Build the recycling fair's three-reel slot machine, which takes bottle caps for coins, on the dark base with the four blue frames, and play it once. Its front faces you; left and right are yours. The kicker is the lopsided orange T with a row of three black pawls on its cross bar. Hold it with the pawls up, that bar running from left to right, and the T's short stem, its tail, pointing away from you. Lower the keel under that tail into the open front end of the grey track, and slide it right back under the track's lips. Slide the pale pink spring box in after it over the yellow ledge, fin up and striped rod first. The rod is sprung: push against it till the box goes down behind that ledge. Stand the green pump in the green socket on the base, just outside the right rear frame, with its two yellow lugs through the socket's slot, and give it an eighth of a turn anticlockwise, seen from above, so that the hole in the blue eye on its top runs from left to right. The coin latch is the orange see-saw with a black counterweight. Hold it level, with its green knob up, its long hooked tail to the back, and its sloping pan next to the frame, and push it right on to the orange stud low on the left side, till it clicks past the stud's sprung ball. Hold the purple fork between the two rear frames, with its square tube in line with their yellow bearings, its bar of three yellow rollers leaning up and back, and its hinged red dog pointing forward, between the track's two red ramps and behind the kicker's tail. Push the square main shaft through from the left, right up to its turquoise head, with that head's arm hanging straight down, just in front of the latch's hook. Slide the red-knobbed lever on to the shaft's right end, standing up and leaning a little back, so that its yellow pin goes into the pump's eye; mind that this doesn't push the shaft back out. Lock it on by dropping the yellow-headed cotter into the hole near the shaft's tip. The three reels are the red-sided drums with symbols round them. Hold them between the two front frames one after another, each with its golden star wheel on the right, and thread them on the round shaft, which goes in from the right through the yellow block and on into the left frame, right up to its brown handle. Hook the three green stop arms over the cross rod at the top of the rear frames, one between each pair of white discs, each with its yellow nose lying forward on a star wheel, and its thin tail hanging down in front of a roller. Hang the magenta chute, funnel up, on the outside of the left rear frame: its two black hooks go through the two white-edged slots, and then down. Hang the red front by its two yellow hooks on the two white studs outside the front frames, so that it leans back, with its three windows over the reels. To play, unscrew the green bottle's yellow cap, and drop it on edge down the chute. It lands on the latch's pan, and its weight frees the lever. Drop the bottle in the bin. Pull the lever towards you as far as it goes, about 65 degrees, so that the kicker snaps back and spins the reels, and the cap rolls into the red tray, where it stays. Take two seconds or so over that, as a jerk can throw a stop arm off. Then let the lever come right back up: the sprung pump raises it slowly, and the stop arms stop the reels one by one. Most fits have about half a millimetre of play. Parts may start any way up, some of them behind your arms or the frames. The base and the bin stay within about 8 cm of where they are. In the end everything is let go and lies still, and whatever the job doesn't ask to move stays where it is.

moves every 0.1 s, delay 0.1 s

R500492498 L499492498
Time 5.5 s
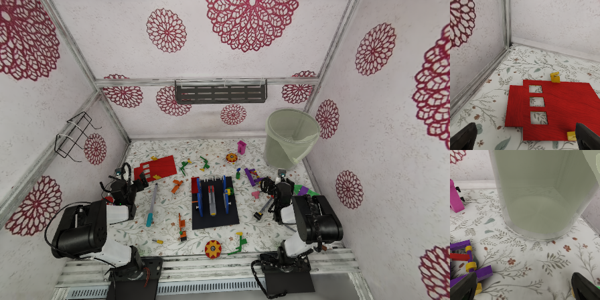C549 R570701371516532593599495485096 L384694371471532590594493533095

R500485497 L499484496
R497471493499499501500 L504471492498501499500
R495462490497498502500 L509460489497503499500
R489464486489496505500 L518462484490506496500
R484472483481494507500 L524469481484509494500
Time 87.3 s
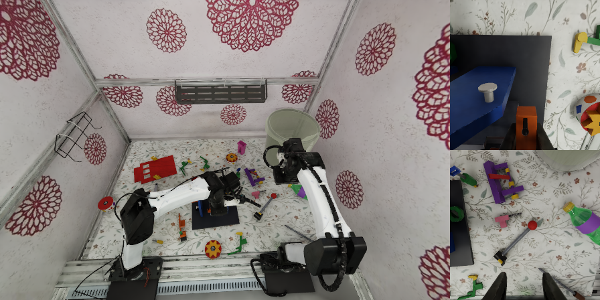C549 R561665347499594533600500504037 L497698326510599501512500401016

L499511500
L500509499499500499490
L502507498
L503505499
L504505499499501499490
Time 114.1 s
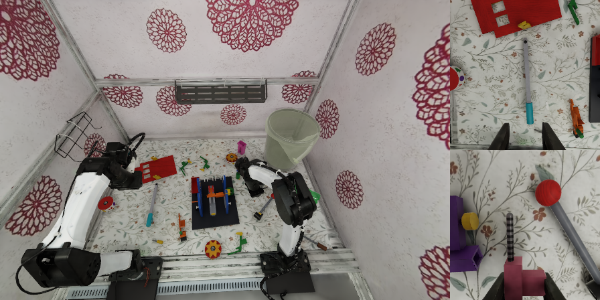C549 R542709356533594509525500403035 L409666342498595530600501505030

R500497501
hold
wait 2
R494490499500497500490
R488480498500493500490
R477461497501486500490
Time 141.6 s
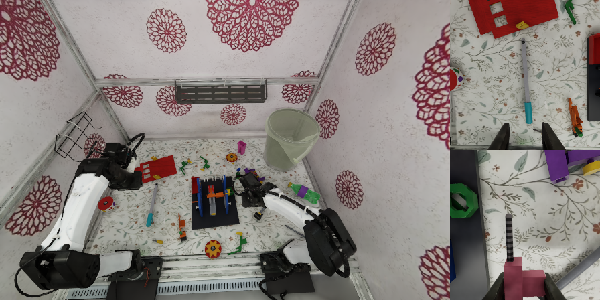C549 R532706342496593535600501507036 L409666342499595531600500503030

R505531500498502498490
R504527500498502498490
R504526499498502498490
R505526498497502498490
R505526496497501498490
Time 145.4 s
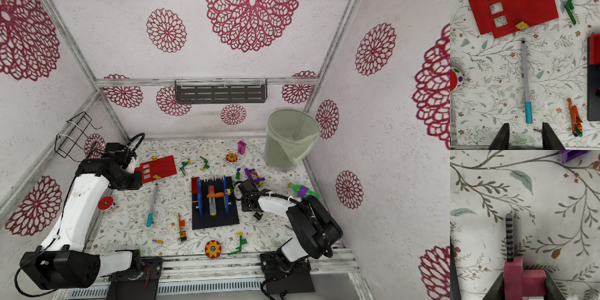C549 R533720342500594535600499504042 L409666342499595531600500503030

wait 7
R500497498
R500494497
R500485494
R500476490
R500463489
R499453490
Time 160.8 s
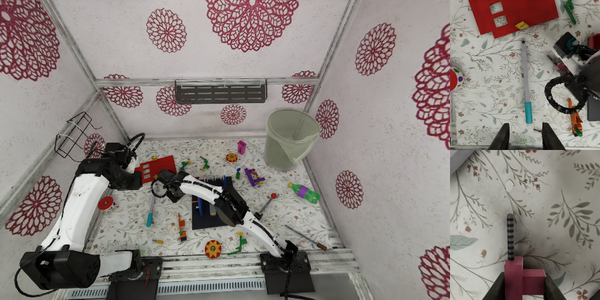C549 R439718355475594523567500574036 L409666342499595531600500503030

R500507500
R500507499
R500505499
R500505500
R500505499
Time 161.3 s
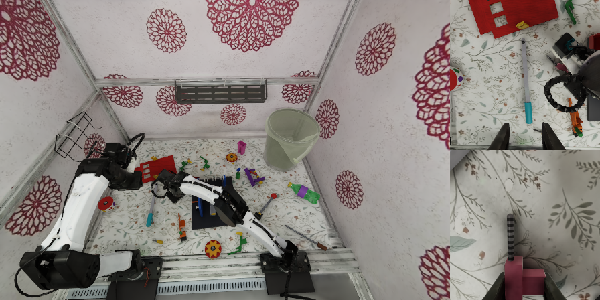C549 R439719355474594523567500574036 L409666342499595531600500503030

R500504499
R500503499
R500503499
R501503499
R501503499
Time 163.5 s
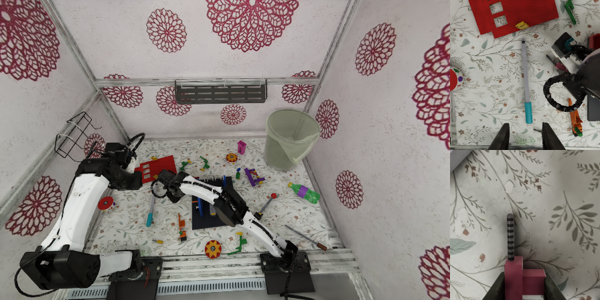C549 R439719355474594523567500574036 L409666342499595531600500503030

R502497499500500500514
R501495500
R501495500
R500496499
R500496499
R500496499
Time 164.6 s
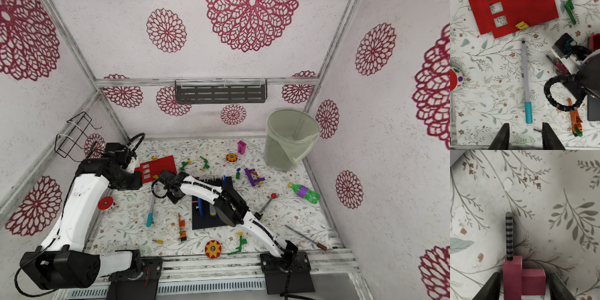C549 R439720355474594523567500574049 L409666342499595531600500503030

R500496499
R501496500
R501496500
R501496500
R500496500
R500496500
R500496500
R499496500
R498496501
R498496501
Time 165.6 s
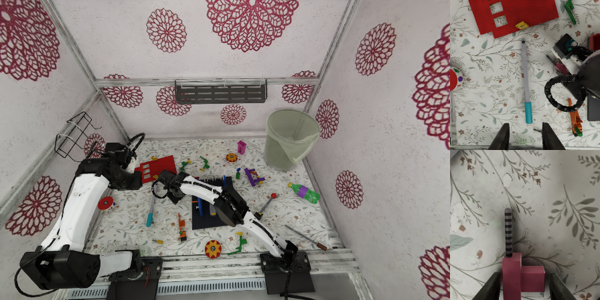C549 R440720355475594523567500574049 L409666342499595531600500503030

R498494500
R497491498
R500482496
R501474495
R504463495502499503509
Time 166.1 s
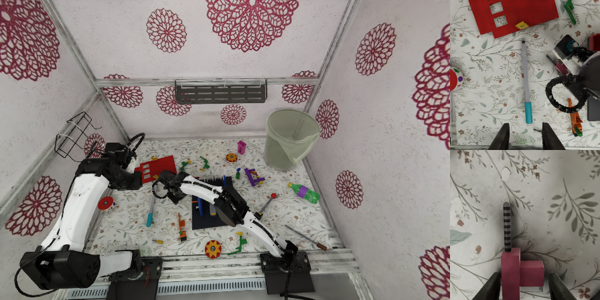C549 R441718354477595522567499574049 L409666342499595531600500503030

R505458493503499504509
R503469495503499504505
R499483498503499503500
R496496500
R496503500
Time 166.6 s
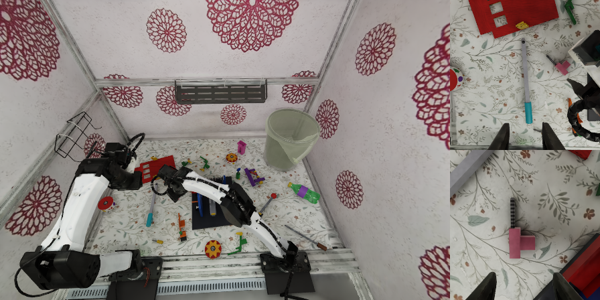C549 R443706352474594523567500574058 L409666342499595531600500503030

R496503500
R495503501
R495501502
R494499503
R496499503
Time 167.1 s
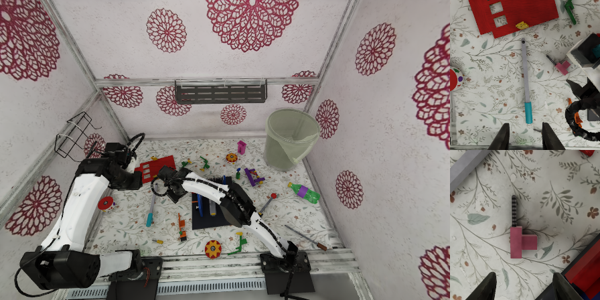C549 R443707352474594523566500575058 L409666342499595531600500503030

R497499502
hold
hold
hold
hold
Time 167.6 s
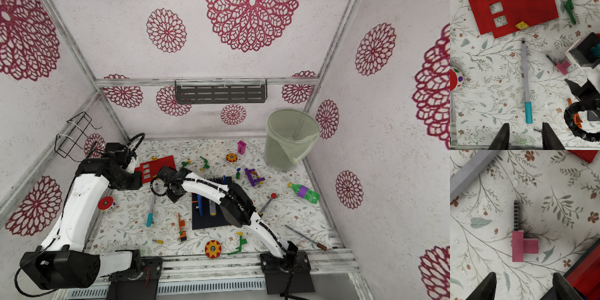C549 R442707352473593524566500575058 L409666342499595531600500503030

hold
R500505503499501500500
R500510506
R497518508
R495523509498502501500
R493528509
R495526508497501500500
R496522508
R496517507
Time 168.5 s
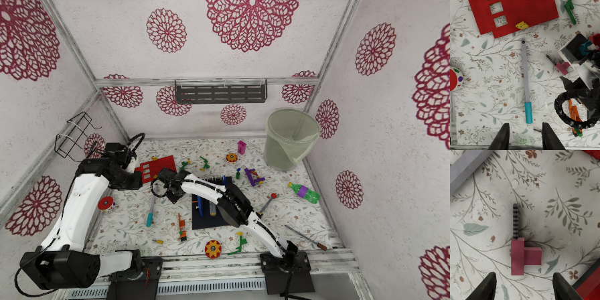C549 R441712353473593524566500575058 L409666342499595531600500503030

R496516507
R496517507
R497520507
R497520507
R498519506
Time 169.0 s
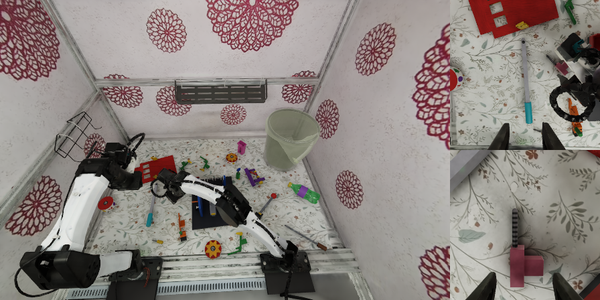C549 R439715354473593524566500575058 L409666342499595531600500503030

R499515505
R499512505
R500511505
R500511504
R500511504
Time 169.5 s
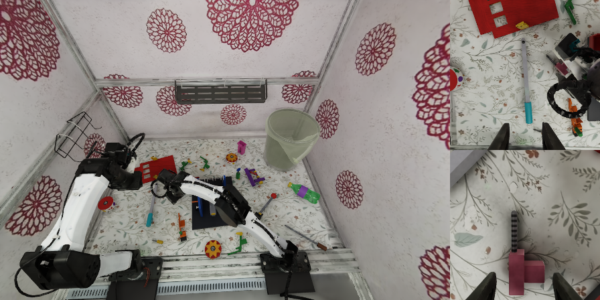C549 R439716355472593524566500575058 L409666342499595531600500503030

R501511503
R501507501
R499502500
hold
hold
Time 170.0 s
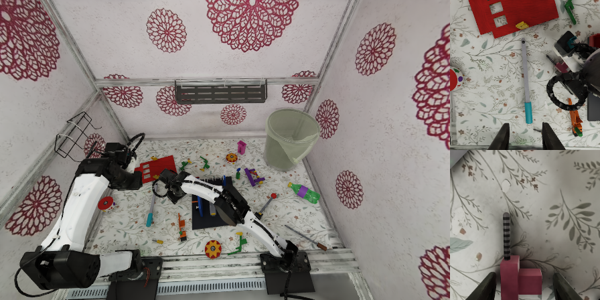C549 R439719356473593523567501574058 L409666342499595531600500503030

hold
R501502499
R501501499
R501502499
R501501499
R501501499
R501501499
R501501499
hold
R501501499
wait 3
R501501499
hold
R501501499500500500460
R501501499500500500460
R501501499500501500461
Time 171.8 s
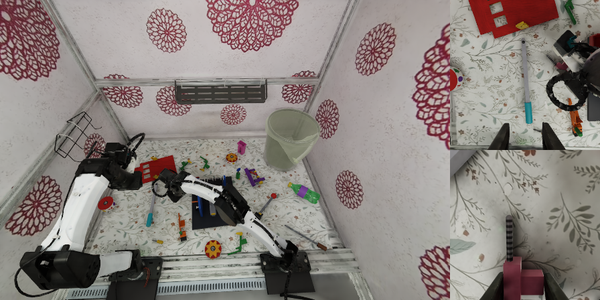C549 R439719356472593523567502574037 L409666342499595531600500503030

R501501499500500500466
R501501500500501500466
R502501500500500500466
R501500498
R500498497
R500489497
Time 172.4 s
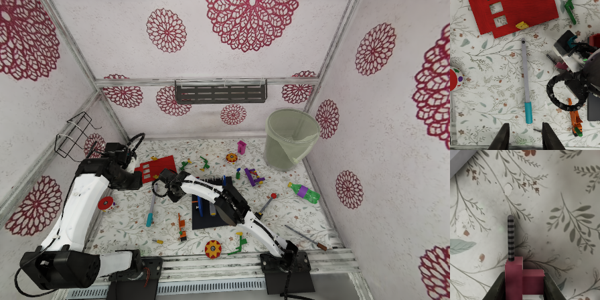C549 R439719356472593523567502574036 L409666342499595531600500503030

R501481498
R501469498
R500457500
R498463501
R500478500
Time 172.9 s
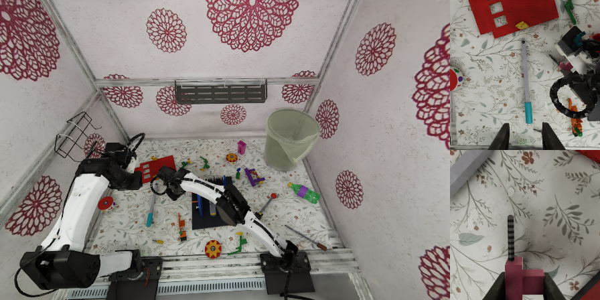C549 R438709356471593524567502574036 L409666342499595531600500503030

R503495497
R502496498
R499494500
R498494501
R497493502
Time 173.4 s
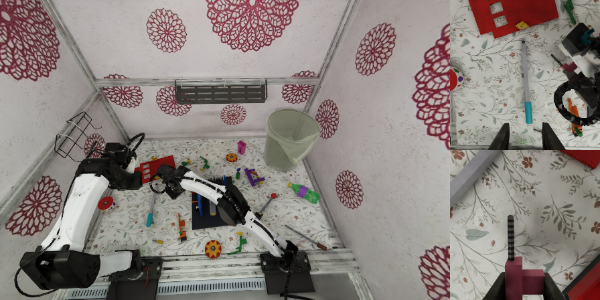C549 R440709355473594522567502574036 L409666342499595531600500503030

R497495502
R498497501
hold
hold
hold
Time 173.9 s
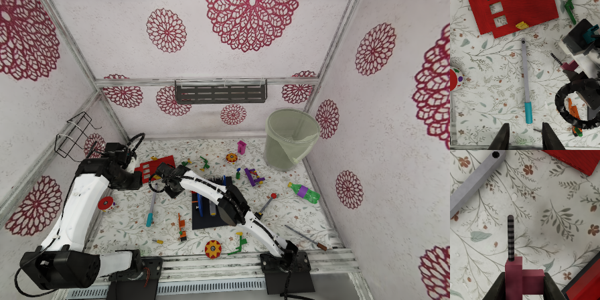C549 R439708355472593523567502574036 L409666342499595531600500503030

R504491496
R507481491500502499490
R514462484500504500490
R520439479501506501490
R525419475502508502490
R517427484504506504490
R521431484503507502490
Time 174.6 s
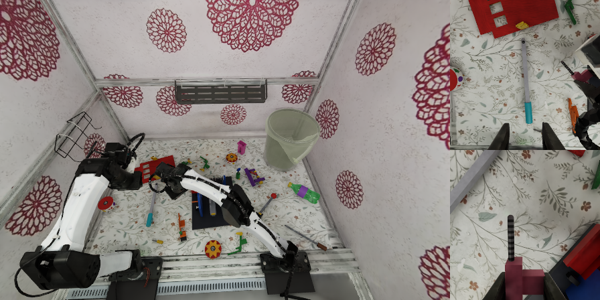C549 R444697349475594522571503571036 L409666342499595531600500503030

R528440482502509500490
R535437478501511498490
R541427474502512500490
R532437481503509501490
R536437481504510501490
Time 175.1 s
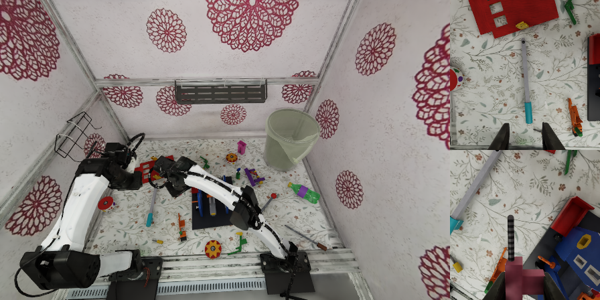C549 R453676342477594524578503562036 L409666342499595531600500503030

R542443481503513500490
R552444478502515499490
R556448479503516500490
R558456482503517500490
R556467486502517499490
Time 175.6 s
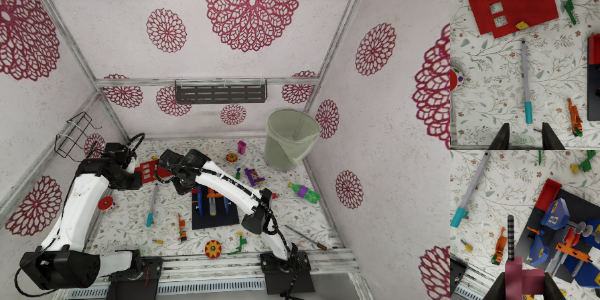C549 R466660336481594528586503551036 L409666342499595531600500503030

R538480493502513499490
R538488495502513498490
R544493496502514498490
R553491495503516498490
R540485499505513501490
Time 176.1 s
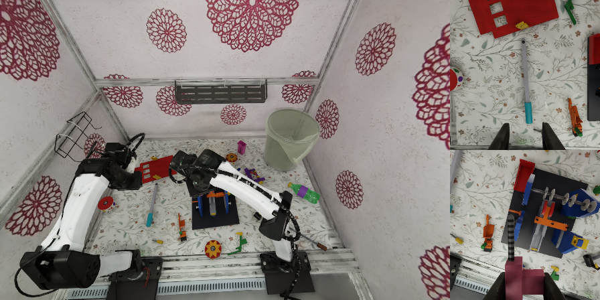C549 R481657331489595528593500537036 L409666342499595531600500503030

R537486501506513503490
R539496501505514502490
R548504500504516500490
R547507503505516500490
R544509506506516502490
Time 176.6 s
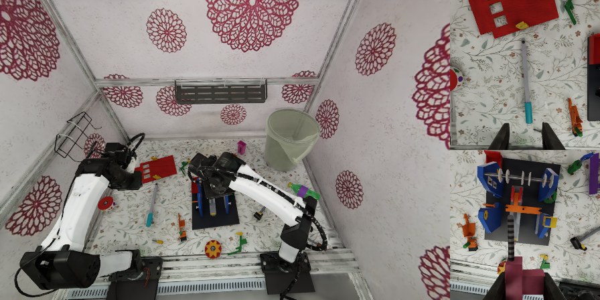C549 R499658329495595530598499519036 L409666342499595531600500503030

R541515508506515501490
R537521511506514501490
R532524513506512501490
R530526514506511502490
R519515512507508502490
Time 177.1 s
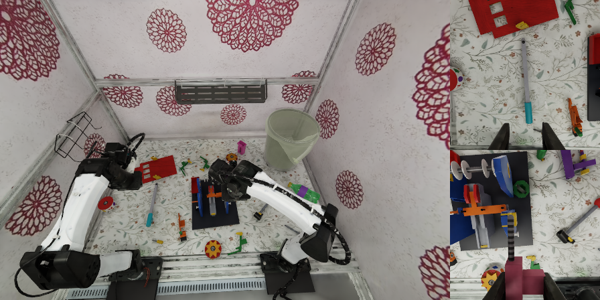C549 R512668330501596530600498503036 L409666342499595531600500503030

R517516513507507502490
R517520514507507502490
R524530514506508500490
R518519512506506500490
R514519514506505501490
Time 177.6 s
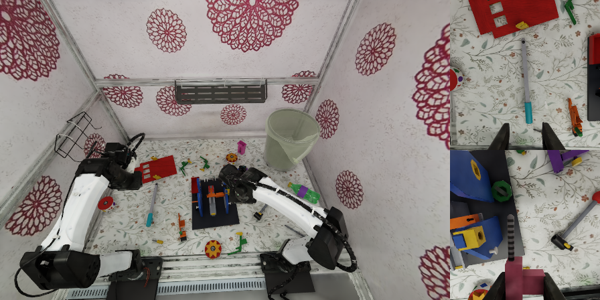C549 R521681333505596529600497493036 L409666342499595531600500503030

R514521516507505501490
R520531516506506500490
R516521512505504500490
R513520515506503500490
R512523517507502501490
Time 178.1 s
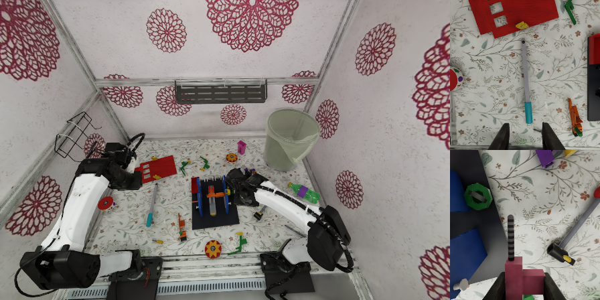C549 R525692336506595530599498485036 L409666342499595531600500503030

R515529515506503500490
R516530514505503499490
R512528516505502499490
R510524516505501499490
R509520513504501499490
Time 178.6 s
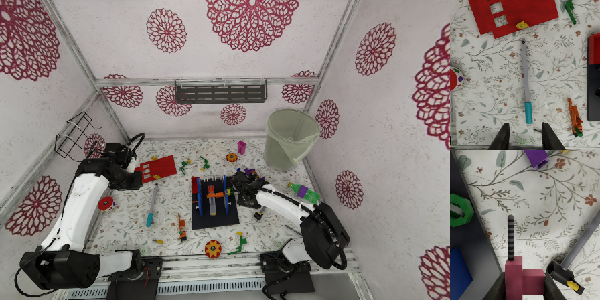C549 R530703339507595531598499480036 L409666342499595531600500503030

R506518511504500499490
R504519508504500499490
R504519505503499498490
R505516504503499498490
R504512505503499498490
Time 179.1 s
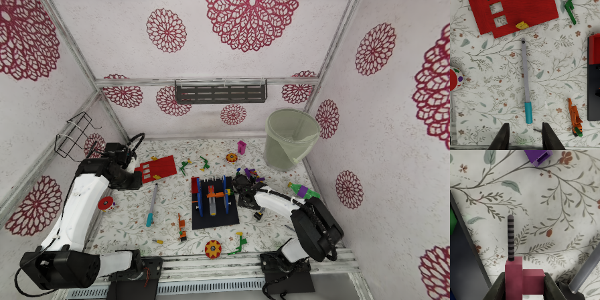C549 R531711341507595532598500479036 L409666342499595531600500503030

R504511505503499498490
R505511503502499498490
R506510502502499497490
R506510502502499497490
R506509502502500497490
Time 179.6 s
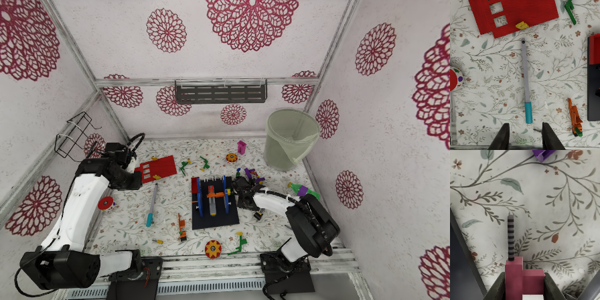C549 R530715342506594532598501479036 L409666342499595531600500503030

R506506501502500497490
R506503501502500497490
R506502501502500497490
R507502501502500497490
R507502500502500497490
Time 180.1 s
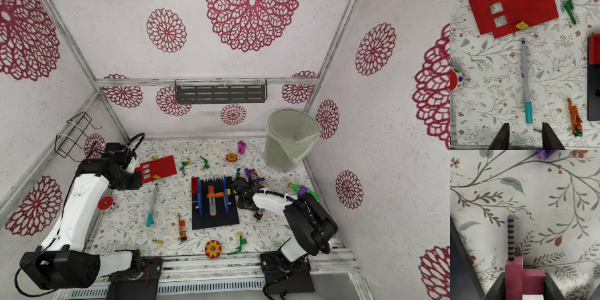C549 R530717342506594533598501479036 L409666342499595531600500503030

R506501500
R504500501
R502498502
R501499501
hold
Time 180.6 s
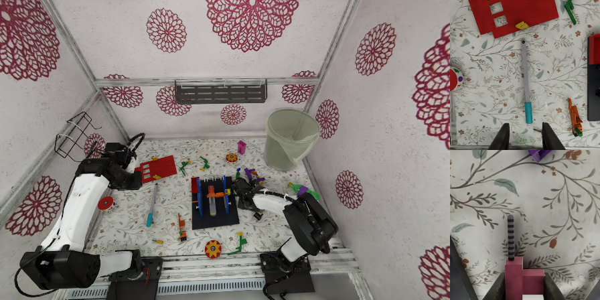C549 R531717342508594534598499479036 L409666342499595531600500503030

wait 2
R500500500
R500501500
R499503500
R499503500
R499504500500499501490
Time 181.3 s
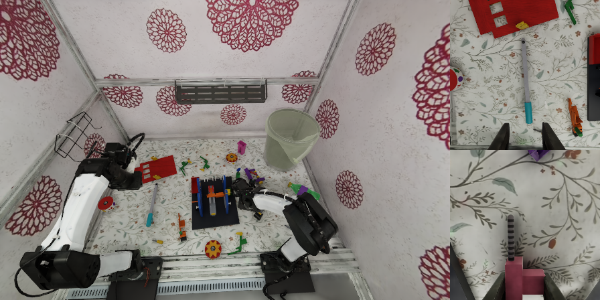C549 R532718342508593535598499479036 L409666342499595531600500503030

R499505500
R498506499
R498504500
R498504500
R498504499
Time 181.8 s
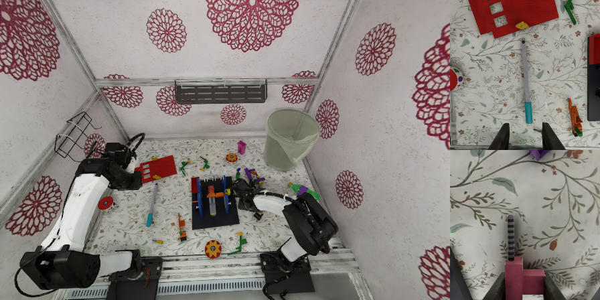C549 R532719343508593536598500480036 L409666342499595531600500503030

R499504499
R499504498
R499504498
R499504498
R499503498
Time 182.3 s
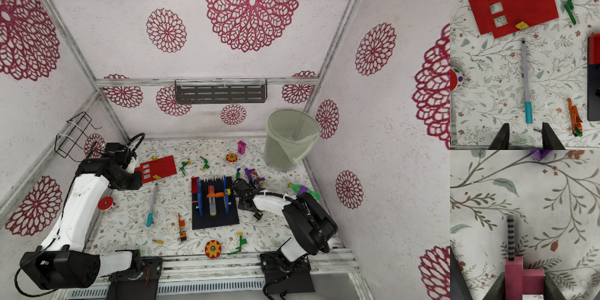C549 R532719343508593536598500480036 L409666342499595531600500503030

R500500500500500500490
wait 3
R500500500500500500515
R500500500500500500515
R500500500500500500514
hold
hold
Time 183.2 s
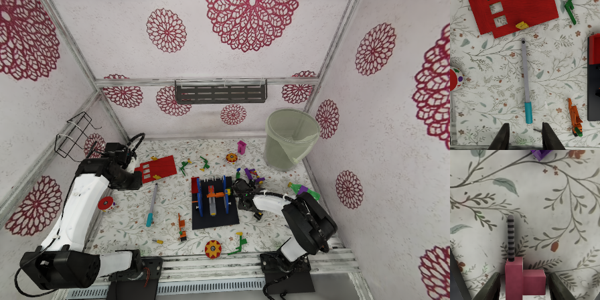C549 R532719343508593536598499480049 L409666342499595531600500503030

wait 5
R500496499
R499494497
R499486494
R498477492
R497468489501500501509
R496462487501500501509
R497471490501501501505
R499482494
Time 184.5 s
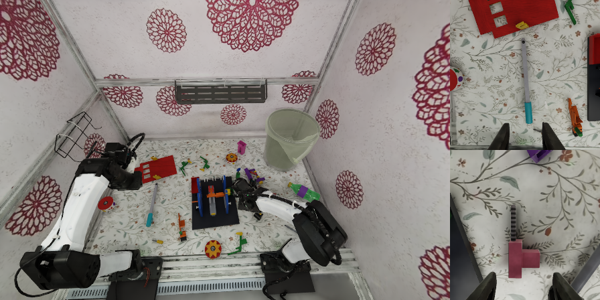C549 R531711339506593536598501482057 L409666342499595531600500503030

R501492496
R500494499
R499493501
R498493501
R497493502
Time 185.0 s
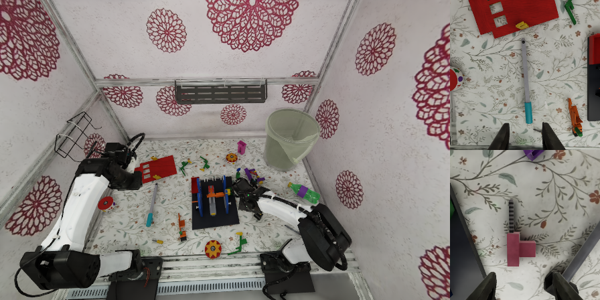C549 R532710338507593535598500481057 L409666342499595531600500503030

R498495502
R500496502
R501497501
R500498501
hold
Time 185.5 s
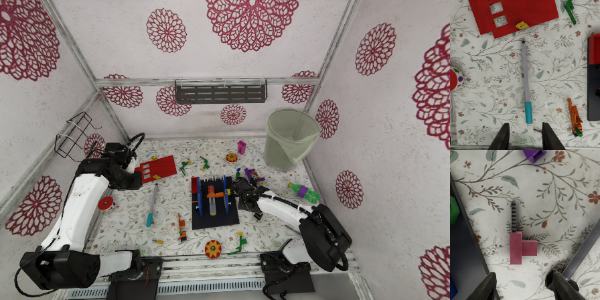C549 R531708338507593536598500480057 L409666342499595531600500503030

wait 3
R501505503
R501510505
R501517507500500502500
R501523508
R503525506
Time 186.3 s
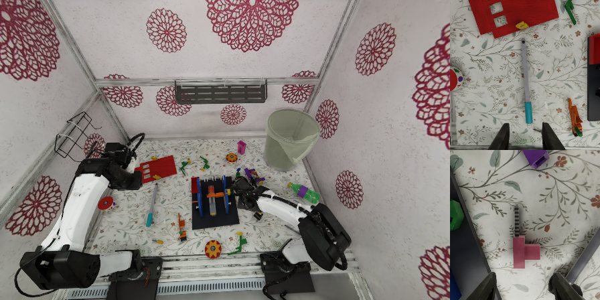C549 R531709340506592538598502479057 L409666342499595531600500503030

R502521502
R501518501
R500517500
R501519499498498501500
R502521498497498501500
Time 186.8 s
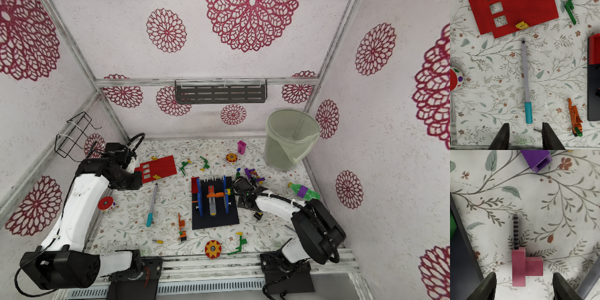C549 R531713342506592538598502479057 L409666342499595531600500503030

R502520499497499501500
R502520499497499501500
R501517498497498501500
R501514496497498501500
R501512495497498501500
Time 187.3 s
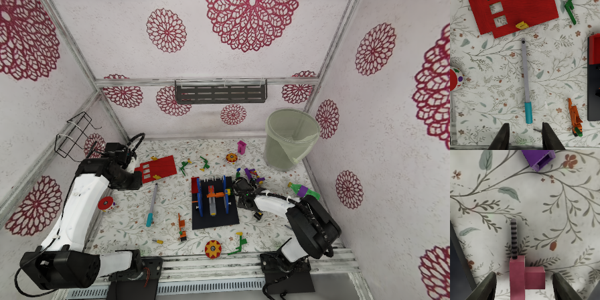C549 R531716344506592539598502478057 L409666342499595531600500503030

R501512494497498501500
R502512494496498501500
R502512493496498501500
R502510494497499500500
R500506496
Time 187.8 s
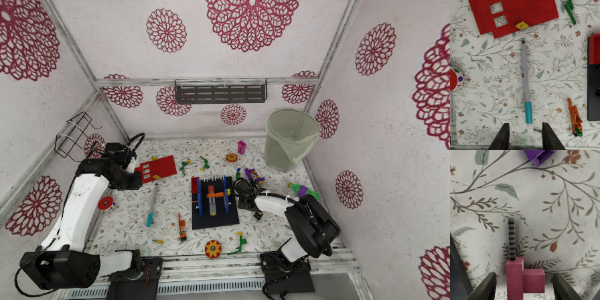C549 R532718343506593537598502479058 L409666342499595531600500503030

R499502499
hold
hold
hold
R500500500500500500460
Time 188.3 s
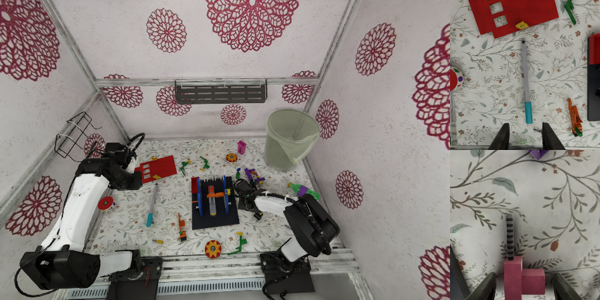C549 R532719342505593536598503479058 L409666342499595531600500503030

R500500500500500500460
R500500500500500500461
R500500500500500500466
R501500500500500500466
R500500500500500500466
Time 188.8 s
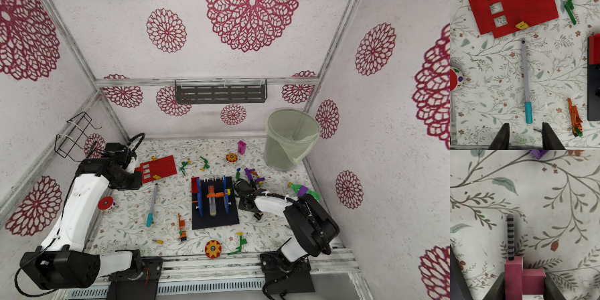C549 R532719342505593536598503479035 L409666342499595531600500503030

R500498500
R500497500
R500488500
R500479499
R500467500
R499457502
R498465503
R501479500
R502491497
